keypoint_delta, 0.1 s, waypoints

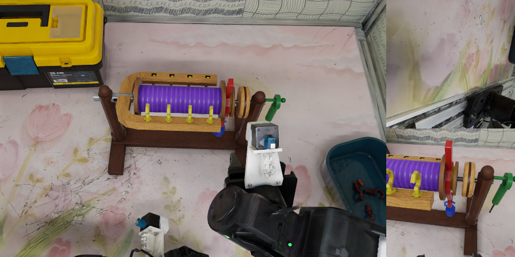R 111 560 213, -10 52 85, 99 1 11, 34. L 35 767 69, 70 66 27, 62 -75 23, 52. Camera 843, 4 90 43, 100 -4 0

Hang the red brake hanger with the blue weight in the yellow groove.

R502504499501500502511498500 L501500500503497499497504498
